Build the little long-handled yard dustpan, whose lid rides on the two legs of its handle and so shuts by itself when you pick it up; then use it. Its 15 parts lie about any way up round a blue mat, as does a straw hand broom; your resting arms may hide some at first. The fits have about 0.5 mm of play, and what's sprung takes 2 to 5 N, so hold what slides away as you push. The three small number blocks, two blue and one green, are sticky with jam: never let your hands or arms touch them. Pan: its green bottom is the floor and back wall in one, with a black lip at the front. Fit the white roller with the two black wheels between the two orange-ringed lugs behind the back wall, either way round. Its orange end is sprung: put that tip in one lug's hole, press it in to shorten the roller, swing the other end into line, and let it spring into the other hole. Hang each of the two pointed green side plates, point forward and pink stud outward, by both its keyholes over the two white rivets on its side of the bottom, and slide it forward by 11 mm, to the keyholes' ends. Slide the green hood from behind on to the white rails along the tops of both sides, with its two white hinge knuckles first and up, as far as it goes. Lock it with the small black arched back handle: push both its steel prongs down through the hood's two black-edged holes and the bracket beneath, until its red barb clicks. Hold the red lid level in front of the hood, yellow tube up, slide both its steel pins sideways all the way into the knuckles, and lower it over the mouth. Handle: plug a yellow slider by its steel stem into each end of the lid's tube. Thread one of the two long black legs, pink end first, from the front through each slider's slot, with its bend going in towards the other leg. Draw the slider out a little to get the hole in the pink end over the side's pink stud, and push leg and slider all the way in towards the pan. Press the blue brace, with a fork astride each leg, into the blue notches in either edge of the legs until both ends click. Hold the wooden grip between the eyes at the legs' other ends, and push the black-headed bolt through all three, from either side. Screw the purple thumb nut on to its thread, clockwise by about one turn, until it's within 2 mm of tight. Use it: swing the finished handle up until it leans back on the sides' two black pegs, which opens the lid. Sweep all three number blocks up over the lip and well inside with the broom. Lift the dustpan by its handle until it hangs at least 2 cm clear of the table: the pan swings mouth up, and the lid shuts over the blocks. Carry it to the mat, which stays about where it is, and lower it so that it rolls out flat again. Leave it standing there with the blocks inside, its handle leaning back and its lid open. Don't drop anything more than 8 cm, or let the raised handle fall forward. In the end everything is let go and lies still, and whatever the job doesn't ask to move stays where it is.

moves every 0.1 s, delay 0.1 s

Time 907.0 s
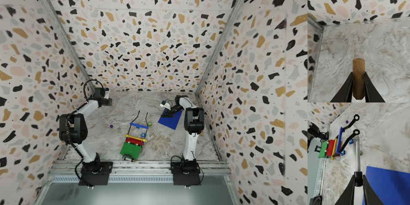C550 R522690368423562484523550584018 L406690409503573569600501495024

L550448496512526507490
L548452493511526507490
L547457491511526507490
L535466491509520505490
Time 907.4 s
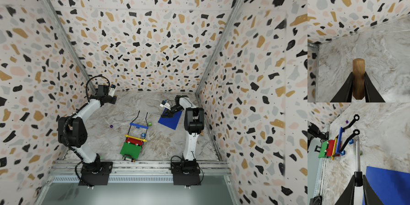C550 R522690368423562484523550584018 L421678410516567573596508472024

L536470489508521506490
L539472487508523507490
L546474483508526508490
L548476481508528508490
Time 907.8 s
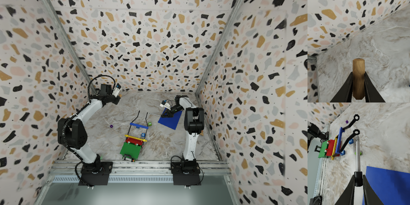C550 R522690368423562484523550584018 L432674408526566571588514455024

L546480479507528508490
L544485479507528508490
L543491477506528508490
L542495475505529508490
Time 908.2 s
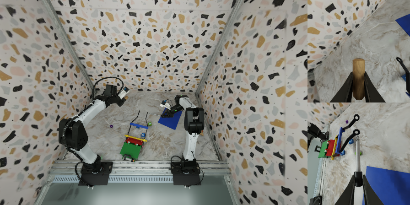C550 R522690368423562484523550584018 L447673404538566564572522435024

L540502473503529508490
L539508472502528508490
L537515470500528508490
L536521469499529508490
